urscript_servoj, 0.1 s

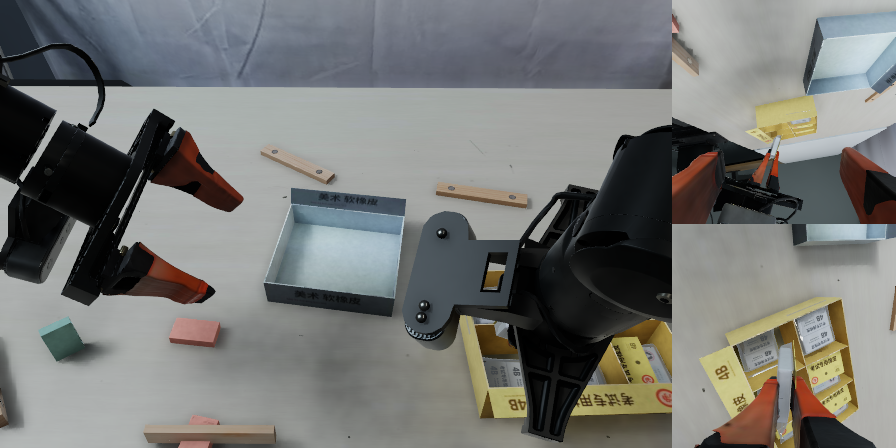R joints 44 82 -43 -25 43 -15, 249 -152 109, 41 -6 -91, 87 -27 41, 9. L joints 2 101 -61 -59 67 -53, 300 96 146, -1 -77 -63, 98 -12 14, 81. Camera -11 -12 476, 71 2 -71, 2 -100 -1
servoj([0.7643, 1.4345, -0.7586, -0.4369, 0.7589, -0.2676]) # right
rq_move(232) # right
servoj([0.0424, 1.7587, -1.0561, -1.0340, 1.1705, -0.9236]) # left
rq_move(47) # left

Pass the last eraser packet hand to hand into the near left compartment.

servoj([0.8154, 1.3984, -0.6759, -0.6243, 0.6839, -0.1790]) # right
rq_move(255) # right
servoj([0.0573, 1.7873, -1.0395, -1.0175, 1.1551, -0.9019]) # left
rq_move(45) # left
